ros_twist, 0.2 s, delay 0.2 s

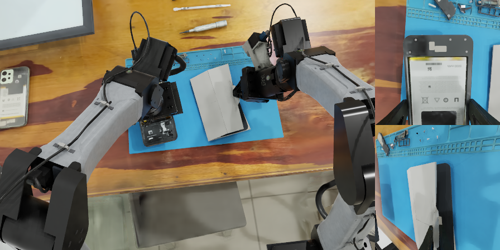R 373 -114 47, 23 55 -80, 8 -83 -55, 9. L 352 82 66, 30 2 -95, 12 -99 1, 76. Camera -1 -3 845, 36 2 -93, -10 -99 -6

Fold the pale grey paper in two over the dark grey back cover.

right_twist: {linear: {x: 0.000, y: 0.001, z: -0.003}, angular: {x: 0.00, y: 0.01, z: -0.01}}
right_gripper: {position: 0.000}
left_twist: {linear: {x: 0.000, y: 0.000, z: 0.000}, angular: {x: 0.00, y: -0.01, z: 0.03}}
left_gripper: {position: 0.066}
